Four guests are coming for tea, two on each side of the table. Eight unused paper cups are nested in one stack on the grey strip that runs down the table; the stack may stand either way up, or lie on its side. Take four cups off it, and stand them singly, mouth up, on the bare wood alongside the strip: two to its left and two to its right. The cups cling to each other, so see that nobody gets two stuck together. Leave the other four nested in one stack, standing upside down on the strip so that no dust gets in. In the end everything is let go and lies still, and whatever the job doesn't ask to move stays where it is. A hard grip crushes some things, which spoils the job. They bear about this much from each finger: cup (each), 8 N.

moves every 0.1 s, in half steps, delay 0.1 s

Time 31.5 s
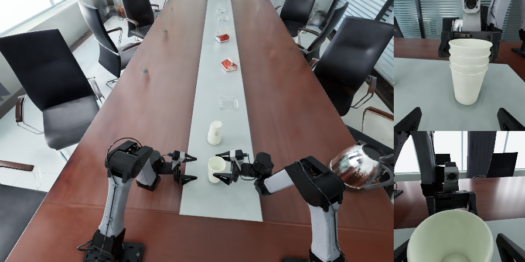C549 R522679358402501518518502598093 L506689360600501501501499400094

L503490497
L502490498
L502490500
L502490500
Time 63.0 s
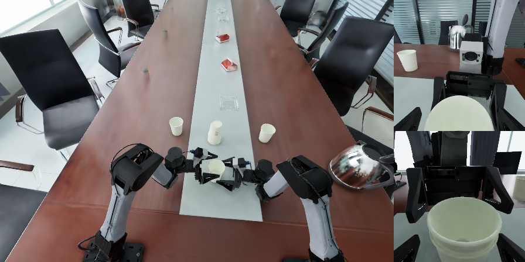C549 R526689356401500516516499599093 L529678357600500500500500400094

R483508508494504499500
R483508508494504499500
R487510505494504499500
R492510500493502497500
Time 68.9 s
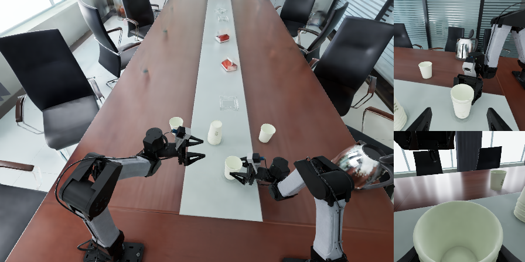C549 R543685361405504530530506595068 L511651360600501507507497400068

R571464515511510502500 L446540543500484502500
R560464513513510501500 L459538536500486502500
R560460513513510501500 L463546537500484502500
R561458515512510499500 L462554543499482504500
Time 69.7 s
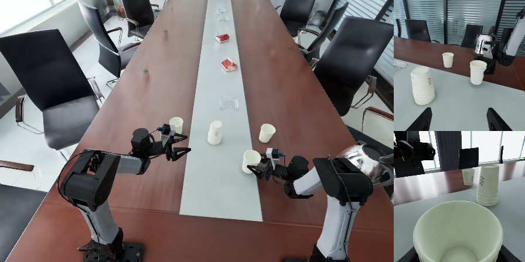C549 R566685369412505546547507588068 L496660374597503525525494403068

R569456526516512499500 L451544558505474503500
R558454524516510499500 L458544550505478503500
R561452528516510497500 L458540552505478503500
R561454528516510497500 L457536555507478505500
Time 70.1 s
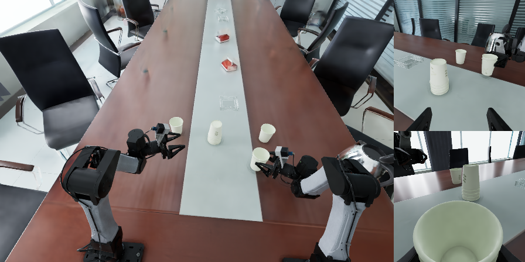C549 R577685373416505554555507583068 L488664381594504535535494407068

R572454531515512495500 L449536564509474504500
R561456528516510497500 L458528558509478504500
R557470524513508495500 L466536550509482504500
R545484519513506495500 L474542540509486504500
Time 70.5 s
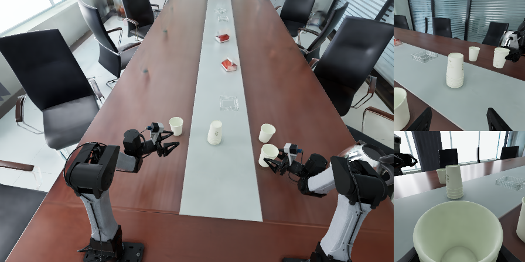C549 R588684378422505562562505578068 L481668388590504544545495411068

R541494518511504495500 L477550536507486503500
R538504514510504498500 L476548532507486503500
R529502512508502498500 L483534526507488503500
R514500507510500498500 L490522519509492502500
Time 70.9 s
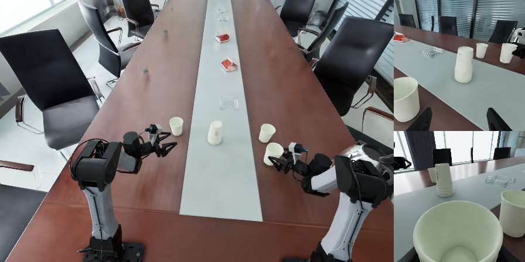C549 R594687380425506566566505575068 L478674391587505549549495413068

R501494504512496497500 L495516513509496502500
R495494503512496497500 L498518511509498502500
R495494503512496497500 L498520509507498503500
R495494503510496498500 L500520508507498503500
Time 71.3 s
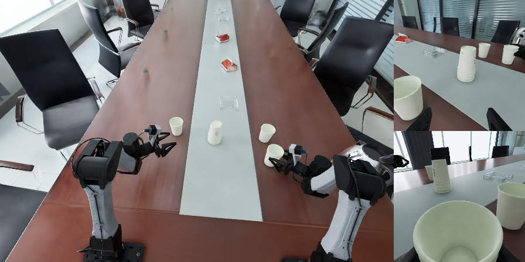C549 R595689381425505566566504575068 L477675392587504549550496413068

R495500503508498498500 L499518506505498503500
R493504504 L499520506
R493504504 L499520506
R493504504 L499520506
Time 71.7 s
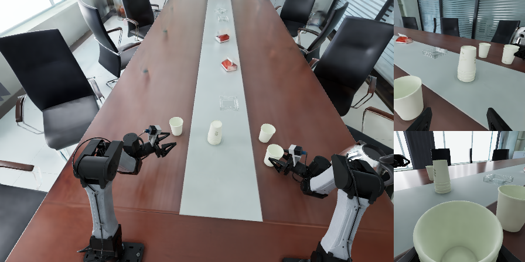C549 R595689381425504566566501575068 L477675392587504549550497413068

R495504503 L499520506
R495504503 L499520506
R495504503 L499518506
R495504503 L499508504
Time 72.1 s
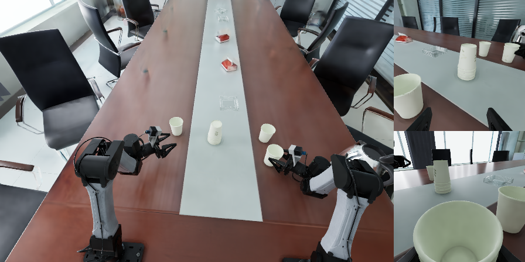C549 R595689381424504565565501576068 L477678392587505549550497413068

R494504501 L499498504
R494504501 L501496504
R496504499
R496504499
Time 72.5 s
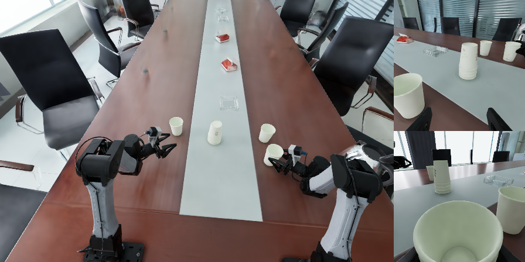C549 R595689381424503565565500576068 L477677393586504550550499414068

R498504498
R498504498
R498504498
R498504498
R477484497496494501500 L500502498500502500526
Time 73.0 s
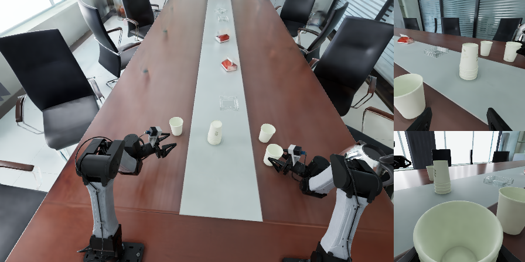C549 R594689381424503565565500576068 L477677393586504550550499414068

R454462494496488501500 L500502498500502500526
R443452492496486501500 L502502498500502500515
R428444491500482500500
R429436495508482500500
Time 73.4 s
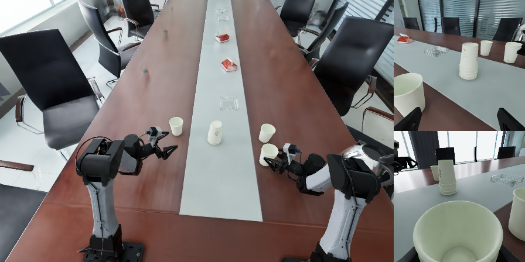C549 R585689380420506560560506580068 L477678393586504550550499414094

R429428501514484499500
R425438502515482501500
R425448504515482501500
R425458504513482501500
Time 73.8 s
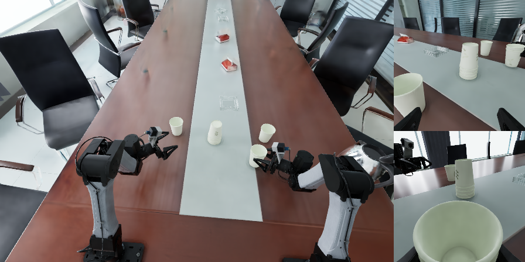C549 R571688378414507550551509586068 L477678393586504550550499414094

R448464507513486501500
R444468506513486503500 L522498489500510500500
R440470507511484504500 L544500478500518498500
R425468504513480503500 L561500468500526498500
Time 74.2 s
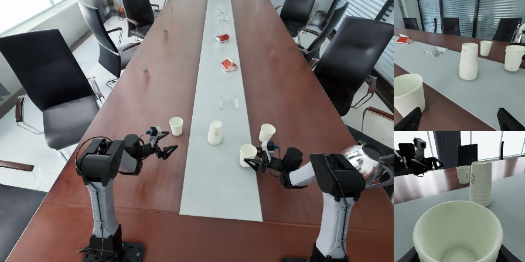C549 R558688378409507541541509591068 L480677392588503547547500412094

R444462504515484503500 L555502470500524498500
R444462506515486503500 L556502467498526498500
R442464507513484503500 L562502466498528498500
R426466506511482506500 L571502462498532498500
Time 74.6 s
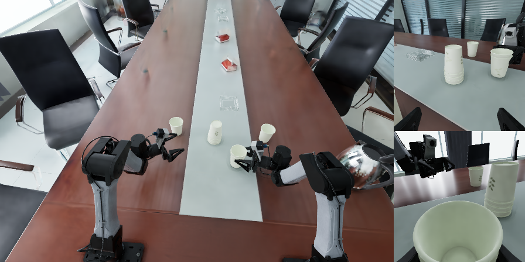C549 R546687377405506532532508594068 L489677388594502535535501406094

R442466505511484506500 L558506467496526499500
R443472502511484506500 L562508464493528497500
R444476504511484506500 L566512463491532498500
R435476504511482506500 L573512461489534498500
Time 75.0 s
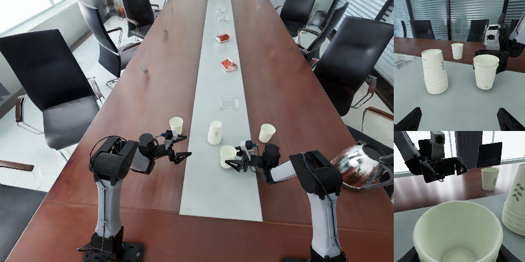C549 R536688377403505524525509596068 L498678384597501522522501403094

R449482501513484505500 L581508458492536500500
R473490500513490505500 L585506457492534500500
R495500503513496505500 L583508459490532500500
R505498503511498504500 L584512473488522501500
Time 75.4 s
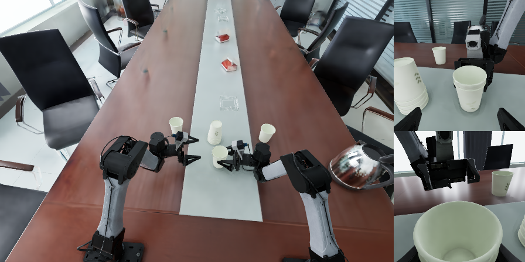C549 R529689376402502518518504598068 L514677377600500502502503400094

R505498503507498503500 L586514483486512503500
R505496503 L568512493488504503500
R505496503502498502527 L559512499489498505500
R505496503502500502527 L552512505489494505500
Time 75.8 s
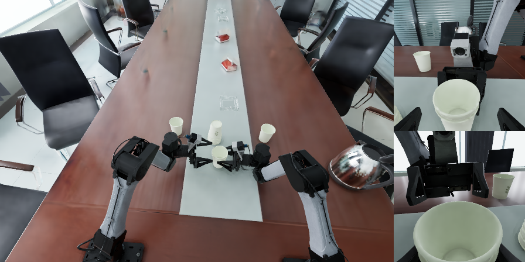C549 R529690376402502517518503598078 L526678374600499495495502400094

R505492503504500501517 L547514510489492505500
R505476505509500502500 L543514511489494505500
R505472505509500504500 L536512513491492504500
R505472505509500504500 L528510514493492504500
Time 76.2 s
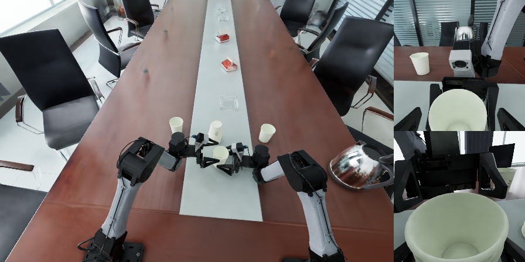C549 R529692376402503517518506598093 L532678375600500496496502400094

R505474505509500502500 L522508516492492502500
R503476505509500502500 L518508517494492501500
R501478504509500502500 L515510513494492501500
R504480507507500503500 L510510508493494504500
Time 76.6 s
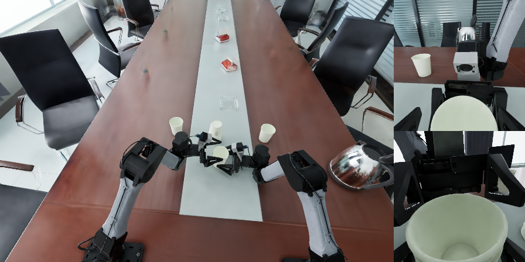C549 R529691376402502517518505598093 L535678377600499498498502400094

R508486510506500501500 L507508505493496504500
R512492510 L505506505493496504500
R510496506 L503506503494496501500
R506500501 L503504503494496501500
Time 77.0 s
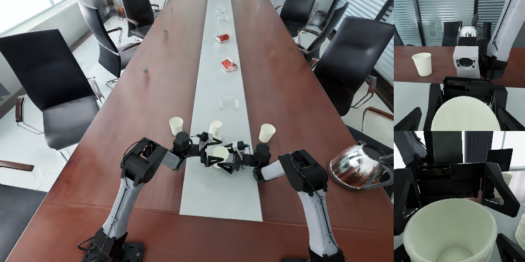C549 R530690378402501518518503598093 L535678377600500499499501400094

L503504503
L502504502
L502504500
hold
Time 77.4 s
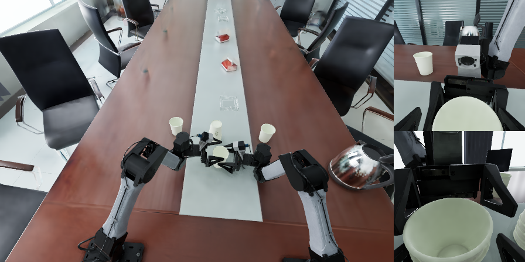C549 R530690377402501518518503598093 L536678377600500501501500400094

hold
hold
hold
hold
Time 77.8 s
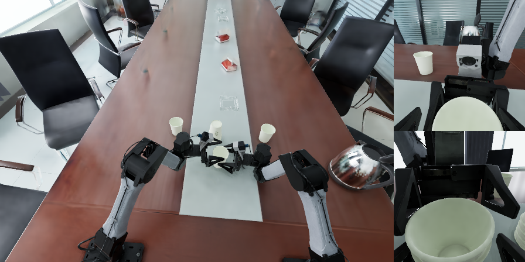C549 R530690377402501517517502598093 L536678377600500501501499400094

R500500498 L497504495
R497502495 L495506489
R496502491 L492508483
R496504491 L494506483
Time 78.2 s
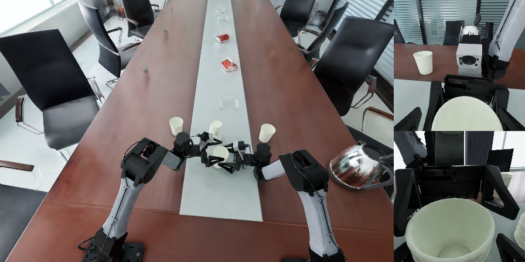C549 R530689377402501517517502598093 L535680377600501501501498400094

R498506492 L495498489
R498506492 L497490495
R501508494 L497490497
R499506494 L497490497
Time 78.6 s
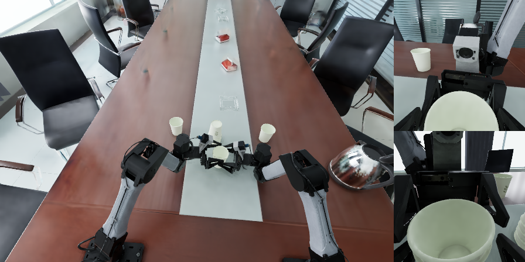C549 R530690377402501517517502598093 L535681376600501500500497400094

R499502496 L497490497
L497492497
L497492497
L500490498
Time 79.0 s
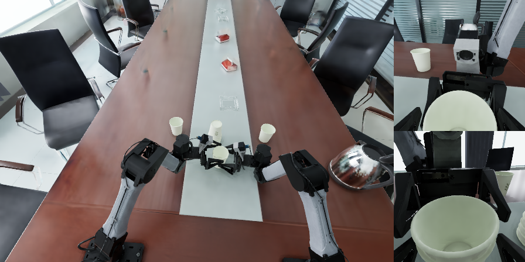C549 R530690376402502517517503598093 L535681375600501501501498400094

L500490500
L500490500
L500490500
L500490500
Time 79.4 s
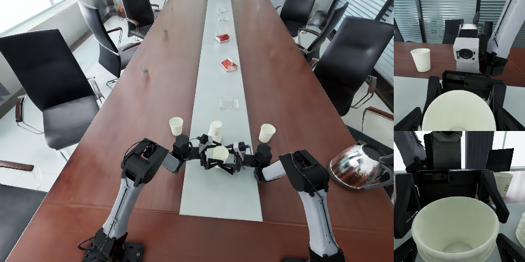C549 R530690376402501518518502598093 L535681375600501501501498400094

L500490500
L500490500
L500492500
L500494500
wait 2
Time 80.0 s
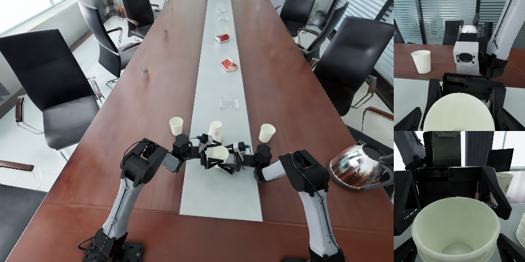C549 R530690376402501517518502598093 L535679375600500501501499400094

hold
R500502500500502500476 L500502500500500500479
R500502500500502500476 L500502500500500500479
R500500500500500500486 L500502500500500500488
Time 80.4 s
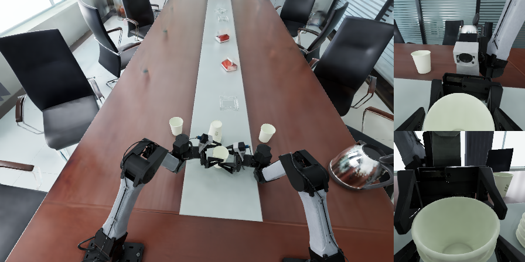C549 R530690376402501518518502598071 L535679375600500501501499400074

hold
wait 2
R500498502500500502494 L500502500500500500494
R500498502500500502494 L500502500500500500493
hold
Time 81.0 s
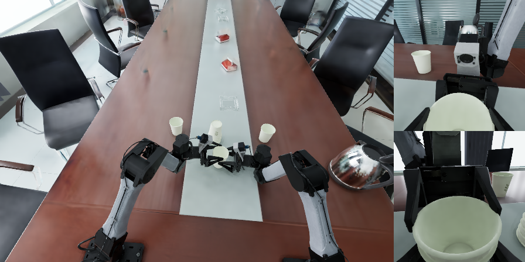C549 R530690376402501518518502598067 L535679376600500501501499400070

hold
hold
hold
L500504498497502503500
